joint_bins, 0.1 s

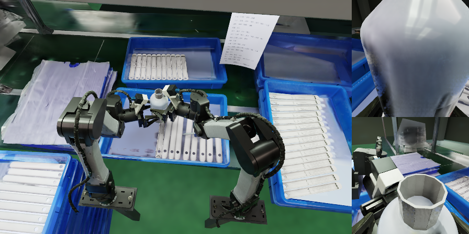R joints 32 104 48 47 -38 -5, 347 91 214, 33 94 -12, 94 -33 -1, 93. L joints 2 109 31 63 70 12, 349 102 147, 35 -93 -8, -93 -36 4, 71. Camera -130 -13 874, 53 3 -85, 9 -100 2

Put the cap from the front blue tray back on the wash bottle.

126 124 126 125 125 126 254 128 128 128 128 128 128 83
